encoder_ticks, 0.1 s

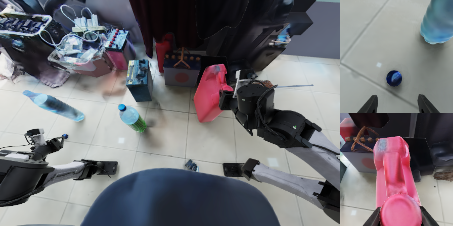R joints 43 70 74 -41 36 24, 315 -237 323, 86 2 -50, 1 -100 -1, 48. L joints 80 81 35 -18 38 50, 146 658 67, 66 23 -72, 34 -94 2, 54. Camera 51 -4 725, 38 1 -92, 1 -100 -1
2535,2847,2891,1583,2456,2326,48,2954,2967,2443,1845,2480,2619,54

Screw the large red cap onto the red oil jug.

2533,2857,2902,1562,2491,2343,46,2954,2967,2443,1845,2480,2619,53
